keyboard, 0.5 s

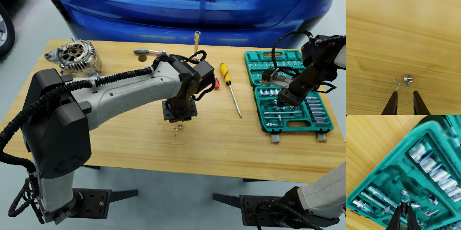R 390 522 282, 0 100 -2, 69 2 72, 10. L 13 522 220, 0 100 -1, 99 0 14, 21. Camera 575, -1 91 41, 100 2 0

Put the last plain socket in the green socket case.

R> a4 f7 w1 e1 x3 L> f10 s1 q2
